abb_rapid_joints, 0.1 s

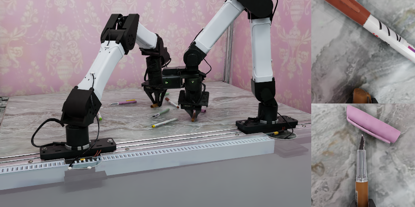R joints 66 97 45 -42 31 97, 176 -125 14, 45 -25 -86, -51 -86 -1, 10. L joints -43 141 119 -59 2 13, 367 -51 13, 9 -13 -99, -83 -56 0, 16. Camera -898 383 376, 91 -31 -26, -32 -95 0
T_ROB_R: MoveAbsJ [65.6,96.9,45.2,-41.7,30.7,97.5], vmax, fine, tool0;
T_ROB_R: g_MoveTo 10.3;
T_ROB_L: MoveAbsJ [-43.4,140.8,119.0,-59.1,1.9,12.9], vmax, fine, tool0;
T_ROB_L: g_MoveTo 16.3;

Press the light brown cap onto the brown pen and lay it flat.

T_ROB_R: MoveAbsJ [67.0,95.4,46.9,-46.7,29.7,99.0], vmax, fine, tool0;
T_ROB_R: g_MoveTo 0.0;
T_ROB_L: MoveAbsJ [-43.2,138.0,123.2,-66.5,2.1,12.8], vmax, fine, tool0;
T_ROB_L: g_MoveTo 0.0;
